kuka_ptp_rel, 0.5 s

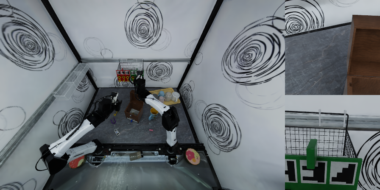R joints 36 111 99 14 36 -3, 523 -39 391, 100 2 4, 2 -100 3, 29. L joints -36 60 55 -20 -15 -7, 312 132 296, 86 -31 -40, -34 -94 0, 35. Camera -121 -57 892, 64 -1 -77, -1 -100 1

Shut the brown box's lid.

R: PTP_REL {A1 -0.43, A2 -15.65, A3 -20.29, A4 -1.12, A5 -4.64, A6 1.58}
R: GRIP(29.6)
L: PTP_REL {A1 -3.54, A2 16.25, A3 17.68, A4 -3.84, A5 -1.37, A6 -1.38}
L: GRIP(35.6)
